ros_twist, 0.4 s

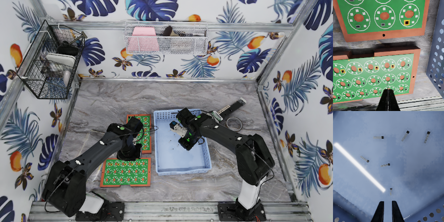R 293 -74 67, 5 11 -99, 74 -67 -4, 12. L 211 172 95, -3 -11 -99, -3 -99 11, 2. Camera -110 43 981, 55 -2 -84, 0 -100 2

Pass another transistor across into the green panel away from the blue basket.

right_twist: {linear: {x: -0.001, y: -0.002, z: -0.040}, angular: {x: -0.01, y: 0.01, z: -0.01}}
right_gripper: {position: 0.012}
left_twist: {linear: {x: -0.008, y: 0.004, z: -0.041}, angular: {x: 0.05, y: -0.01, z: 0.03}}
left_gripper: {position: 0.000}
